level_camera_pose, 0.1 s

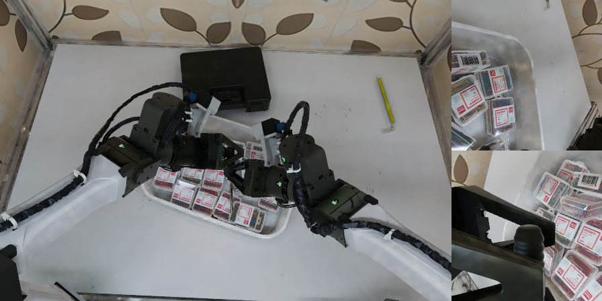R 19 651 262, -75 52 40, 64 73 24, 16. L 14 638 299, 82 53 21, 57 -74 -35, 48. Camera 827, 1 90 43, 100 -1 0
R505663316425552540564573524016 L504659325582553521557426465048

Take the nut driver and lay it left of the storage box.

R505661316424551541563573525000 L504660325582553521557426465005
